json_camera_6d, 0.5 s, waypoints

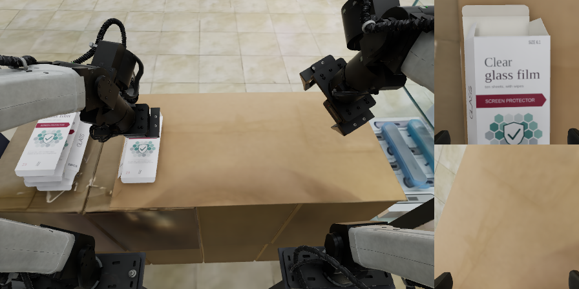R 218 -81 523, -2 18 98, 53 84 -14, 93. L -193 -32 602, 1 22 97, 100 -3 0, 93. Camera 550, 2 -58 -82
{"right": {"position": [0.218, -0.081, 0.523], "rotation": [0.851, -0.515, 0.106, 0.525, 0.839, -0.143], "gripper": 0.093}, "left": {"position": [-0.193, -0.032, 0.602], "rotation": [-0.030, -0.974, 0.224, 1.000, -0.031, 0.001], "gripper": 0.093}}

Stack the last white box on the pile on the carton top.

{"right": {"position": [0.234, -0.073, 0.520], "rotation": [0.835, -0.535, 0.126, 0.549, 0.824, -0.138], "gripper": 0.094}, "left": {"position": [-0.195, -0.019, 0.620], "rotation": [-0.027, -0.975, 0.223, 0.999, -0.021, 0.027], "gripper": 0.094}}
